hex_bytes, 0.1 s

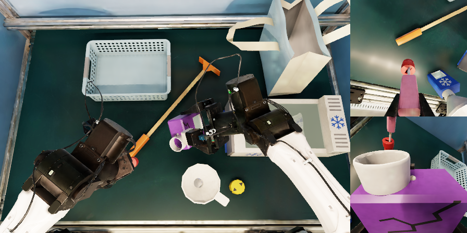R 33 653 166, -79 61 5, -25 -40 88, 80. L -143 639 69, 14 97 18, 88 -21 43, 24. Camera 853, -1 96 29, 100 1 0

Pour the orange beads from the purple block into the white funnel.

8037BD76B78A79D7F493380280584C8537F371BFFF
